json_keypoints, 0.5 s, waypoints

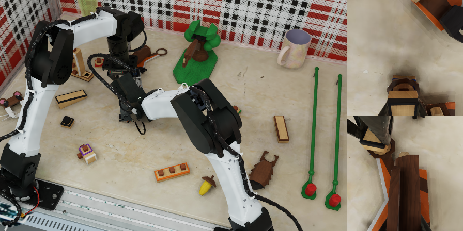R 341 102 36, 64 28 -72, 40 -92 0, 27. L 421 180 45, -1 -1 -100, 20 -98 0, 30. Camera -397 -216 952, 62 17 -77, 27 -96 0
{"right": {"points": [264.6, 68.4, 121.4, 331.8, 123.8, 35.6, 350.8, 80.5, 35.5]}, "left": {"points": [422.7, 180.5, 165.0, 426.5, 155.3, 45.1, 416.4, 204.5, 45.0]}}

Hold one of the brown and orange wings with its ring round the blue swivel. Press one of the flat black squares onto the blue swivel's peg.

{"right": {"points": [264.4, 68.4, 121.2, 337.1, 111.4, 35.4, 345.2, 93.1, 35.3]}, "left": {"points": [419.5, 181.9, 125.7, 412.7, 173.5, 5.8, 408.5, 193.1, 6.3]}}
